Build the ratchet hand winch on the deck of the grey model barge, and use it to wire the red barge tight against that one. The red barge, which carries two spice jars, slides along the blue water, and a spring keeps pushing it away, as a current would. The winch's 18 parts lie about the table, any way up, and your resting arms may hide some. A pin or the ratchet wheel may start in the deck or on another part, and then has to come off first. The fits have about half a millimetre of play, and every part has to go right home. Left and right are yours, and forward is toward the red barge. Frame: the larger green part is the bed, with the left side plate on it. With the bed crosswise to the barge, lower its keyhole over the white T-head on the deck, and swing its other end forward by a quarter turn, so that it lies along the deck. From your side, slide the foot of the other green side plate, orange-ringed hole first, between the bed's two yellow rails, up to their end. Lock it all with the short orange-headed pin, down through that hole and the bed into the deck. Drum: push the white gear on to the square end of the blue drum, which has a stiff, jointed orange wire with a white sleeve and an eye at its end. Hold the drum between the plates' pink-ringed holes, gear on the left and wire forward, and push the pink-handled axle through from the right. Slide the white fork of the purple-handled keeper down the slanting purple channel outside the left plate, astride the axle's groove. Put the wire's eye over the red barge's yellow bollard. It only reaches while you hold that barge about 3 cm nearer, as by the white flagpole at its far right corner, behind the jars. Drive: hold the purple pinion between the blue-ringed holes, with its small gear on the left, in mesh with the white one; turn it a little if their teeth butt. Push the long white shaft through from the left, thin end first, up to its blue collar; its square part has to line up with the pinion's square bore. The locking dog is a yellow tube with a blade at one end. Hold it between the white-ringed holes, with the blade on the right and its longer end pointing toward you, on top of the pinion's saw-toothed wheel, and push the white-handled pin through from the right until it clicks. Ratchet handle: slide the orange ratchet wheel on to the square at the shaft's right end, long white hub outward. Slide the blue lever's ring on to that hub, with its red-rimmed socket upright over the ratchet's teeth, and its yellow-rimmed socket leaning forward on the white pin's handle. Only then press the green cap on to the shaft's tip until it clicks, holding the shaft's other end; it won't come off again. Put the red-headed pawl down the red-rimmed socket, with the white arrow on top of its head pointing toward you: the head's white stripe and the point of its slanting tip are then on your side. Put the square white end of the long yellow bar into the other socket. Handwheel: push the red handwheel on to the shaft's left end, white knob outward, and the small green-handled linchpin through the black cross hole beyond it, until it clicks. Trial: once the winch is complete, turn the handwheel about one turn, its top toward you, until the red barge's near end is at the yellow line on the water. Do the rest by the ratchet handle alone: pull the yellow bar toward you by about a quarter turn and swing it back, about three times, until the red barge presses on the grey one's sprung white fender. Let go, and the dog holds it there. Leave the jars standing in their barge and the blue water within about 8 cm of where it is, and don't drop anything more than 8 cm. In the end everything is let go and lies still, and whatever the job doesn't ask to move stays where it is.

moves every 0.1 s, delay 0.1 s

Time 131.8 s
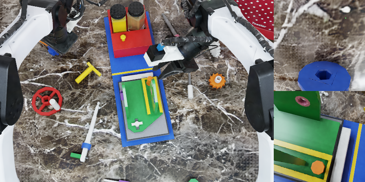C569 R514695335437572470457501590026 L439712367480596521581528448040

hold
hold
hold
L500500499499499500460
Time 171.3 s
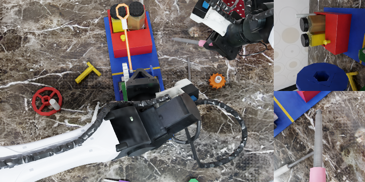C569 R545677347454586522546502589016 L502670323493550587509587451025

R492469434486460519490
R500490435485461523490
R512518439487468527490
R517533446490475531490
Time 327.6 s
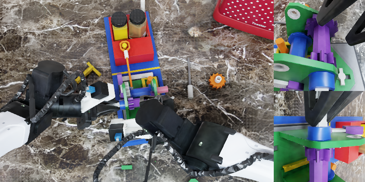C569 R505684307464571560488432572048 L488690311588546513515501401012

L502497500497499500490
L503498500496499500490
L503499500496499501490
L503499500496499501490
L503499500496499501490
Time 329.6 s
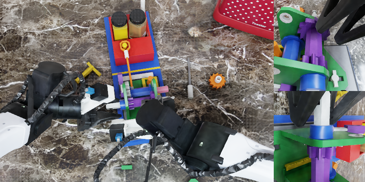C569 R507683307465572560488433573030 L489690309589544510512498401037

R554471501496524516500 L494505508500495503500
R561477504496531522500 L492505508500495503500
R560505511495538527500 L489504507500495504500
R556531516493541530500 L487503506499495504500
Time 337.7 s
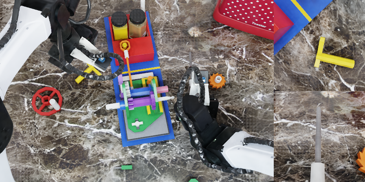C569 R538704326500554584600500500014 L463693345516599505446513417082

R501498500 L487523502495510514500
L490516499496507510500
L492510498496505508500
L493506498497504506500
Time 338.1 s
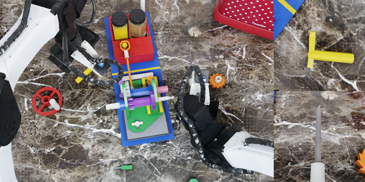C569 R538703326500553585600500500014 L461698346507600502438506422082

L494506498497503506500
L494507497496502506500
L494507497497502506500
L495506497497502505500
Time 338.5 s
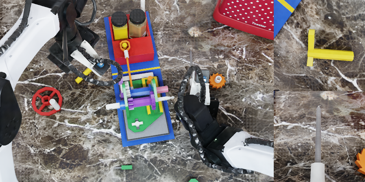C569 R538703326500553585600500499014 L461698347505600502437505423082

L496504496498501503500
L498502498
L499500499
hold
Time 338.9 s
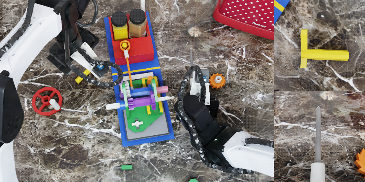C569 R538703326501553585600500499014 L460699346502600500436501424082

hold
hold
R502500496498496497490 L500494499500494500460
R503501491495493494490 L500488498501487500460
R504497483492486490490 L500482499503478500460
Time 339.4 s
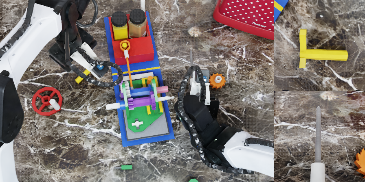C569 R538702326500553585600500500014 L459699345502600499437500423054

R505497476489480487490 L501477500506470499480
R503497475487467483490 L502475500509461497489
R500500476486457480490 L502473500512455496500
R496505488490448478490 L501476499514450494500
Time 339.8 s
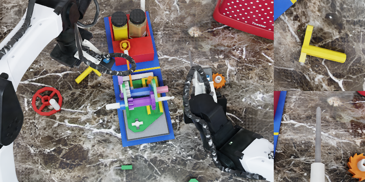C569 R540695323491556582598492516013 L460697345500600501459501409023

R489508498494441478490 L502481499514447492500
R484505507502438481490 L501487500514445490500
R480495511509436485490 L502489501515445489500
R476485509517436489490 L502490502516447488500
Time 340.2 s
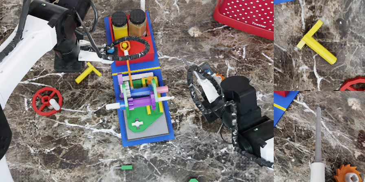C569 R545697326471565570579476556013 L459694340500600509506509401023

R475478506523436493490 L503490503516450487500
R476474501530439495490 L502492504516455486500
R478473499535442497490 L502494506515460486500
R482473495540446499490 L502499507514467488500
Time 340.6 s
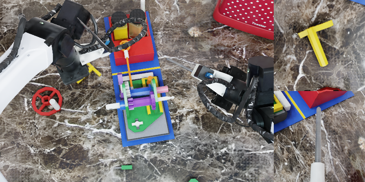C569 R545693331444559559540457581013 L458695337500598518549515414023

R486473494544449501490 L503502508513473489500
R491474491547454503490 L503504507511479491500
R495475489548457504490 L502503507510484493500
R498477486545463505490 L502497508509490495500
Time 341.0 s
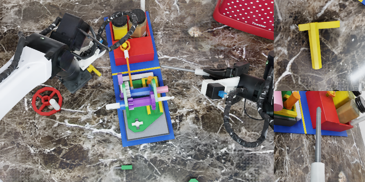C569 R545689332424542549506428569013 L458700334501598522568515429023

R500479484541468506490 L502492509508494496500
R501482484534475506490 L503488509508496497500
R501485485528479507490 L502488509508497497500
R501489487520484506490 L502488508508498497500
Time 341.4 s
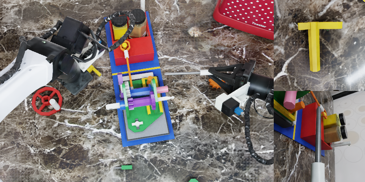C569 R548686331413525542493408540014 L458702334500597522572515432023

R501493489513488506490 L502488508508498497500
R499494490508490505490 L501488508507498497500
R497495491504492505490 L501490507506498498500
R496497492501493505490 L501494505504498499500
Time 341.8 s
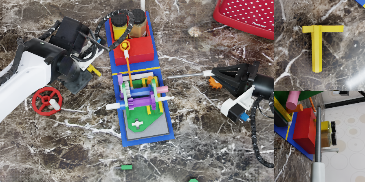C569 R549684330410519539491404526014 L458700335502596526573517433023

R497498492499494505490 L500498503
R497499492499494505490
R497498493499495505490
R498498494499496504490
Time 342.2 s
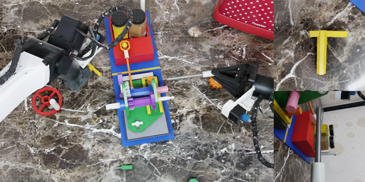C569 R549684330408516536492403524014 L458699337502596529574518435023

R499498496499498503490
R500499498
hold
R500502499
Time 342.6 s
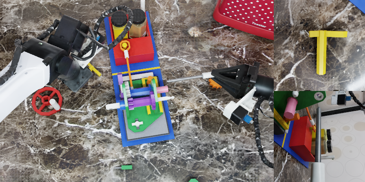C569 R548683329407514533494403523014 L458699337502596529574518435023

R500502500
R500503499
R500503499
R500503499
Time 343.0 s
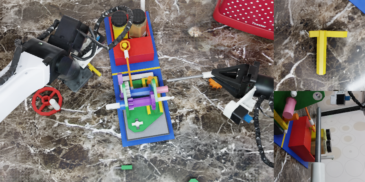C569 R548683329407513534495403524014 L458699337502596529574518435023

R500502499
hold
hold
hold
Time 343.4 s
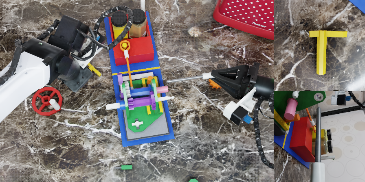C569 R548683328407513533495403525014 L458699336502596529574518435023

hold
L500506504501501499500
L501511508
L500519512
L501525516
L500532515
L499533513
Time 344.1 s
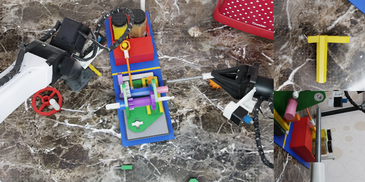C569 R548683328407513533495403525014 L459703338502595530574519435023

L500528512
L501523512
L501518510501500499500
L500516508
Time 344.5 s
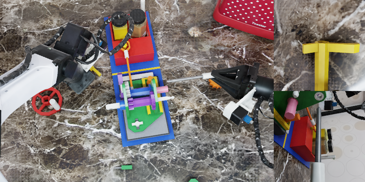C569 R548683328407514534495403525014 L458711340502596529574519435023

L499513506
L499510504
L499508503
L499508503
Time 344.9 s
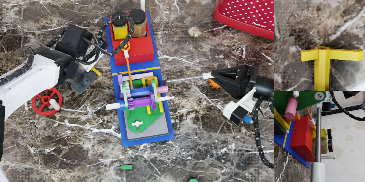C569 R548683329407514534495403525014 L459713341502595530574519435023

L498508503
L498508503
L499507502
L500504501
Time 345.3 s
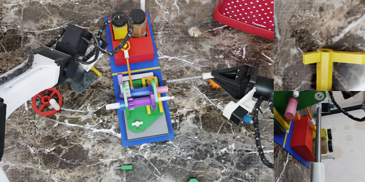C569 R548683328407514534495403525014 L458714341502595530574519435023

hold
hold
hold
L500500499499501500477
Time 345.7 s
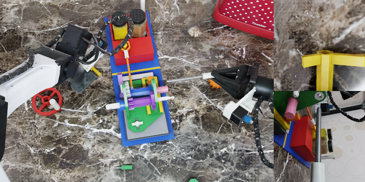C569 R548683328407514534495403525014 L458715342502595530574519435023

L500500499499500500477
L500500499499500501487
L500500499499500501488
L500500500499500501488
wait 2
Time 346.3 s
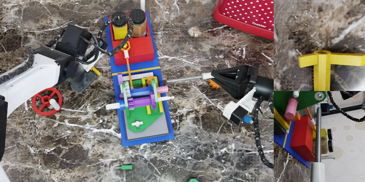C569 R548683328407514534495403525014 L458715342502595530573518435013

hold
hold
hold
hold
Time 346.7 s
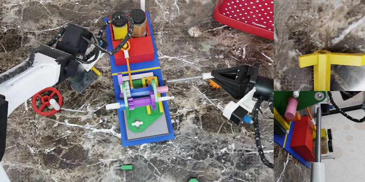C569 R548683328407514534495403525014 L458714342502596529573518435013

R497500500 L498494496499500501490
R494499500 L497488492497500501490
R492498501 L496473490495500501490
R491497502 L497459489495501501490
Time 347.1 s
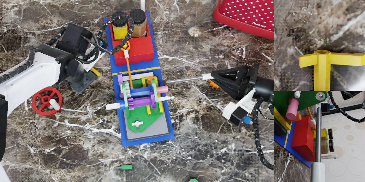C569 R548684328407514534495404526014 L458714340501597526573517434013

R489496502 L506438489495505499490
R489497501 L515423487495508497490
R488497501 L532417481492516493490
R489496501 L546420473488523491490
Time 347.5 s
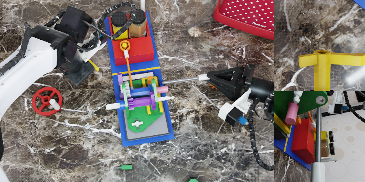C569 R545684328407514534495404526014 L460699341501598521571514431013

R489496501 L557433461484529489490
R490496501502500499490 L560449454481532489490
R493497501 L558471448478533490490
R496497501 L556481447479532489490
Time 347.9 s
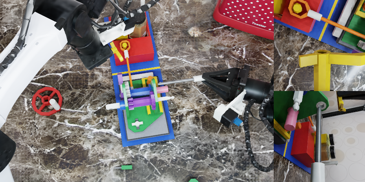C569 R543684327407514534494404526014 L480676336517598511550501413013

R497498501 L549490453482528489490
R497499501 L543494459486524489490
R497499501 L531500472491517491490
R497498502 L521504482495511493490
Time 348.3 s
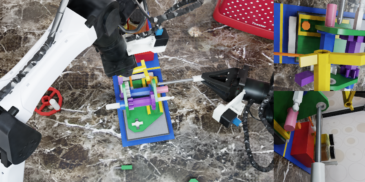C569 R542684327407515534494404526014 L496674325525596490524484404013

R498498501 L511506489497506495490
L505509492497503497490
L503506493498502497490
L505500496499501496490
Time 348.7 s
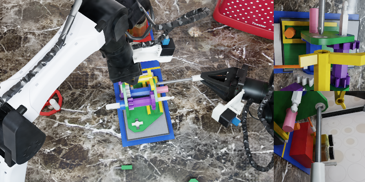C569 R542684327407514534494403525014 L498678322525596484519479404013

L506495497500501495490
L506493497500501495490
L505494496500501496490
L505494496500501496490
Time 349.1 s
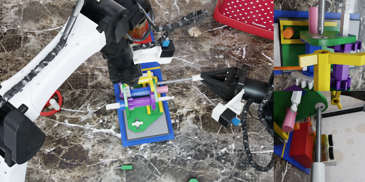C569 R542683327407514534494403525014 L498679322525595484518479404013

L504494497500501496490
L503494497501501497490
L501494497
L500494498
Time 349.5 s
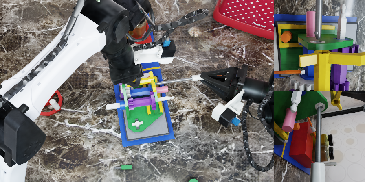C569 R542683327407514534494403525014 L499679321527595483518477404013

L500493499
L500495500
L500498500
hold
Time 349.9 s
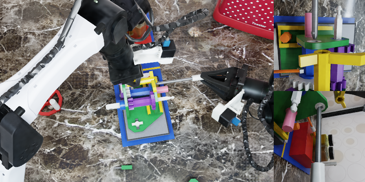C569 R542683327407514534494403525014 L499677321529594484517479404013

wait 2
L500501502
L500501503501500498490
L499501504
L498501504501499497490
L499500503501499497490
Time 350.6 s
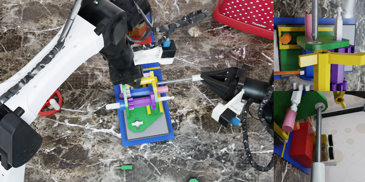C569 R542683327407514534494403525014 L499678321529594484516479404013

L499500503501499496490
L499499504501499495490
L499500504501500495490
L499500504501500495490
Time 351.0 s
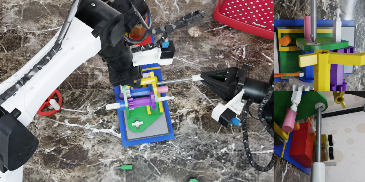C569 R542683327407514534494403525014 L499678321532594485515479403013

L499501504501500495490
L499501503501500495490
L499501504501499495490
L499501504501499495490
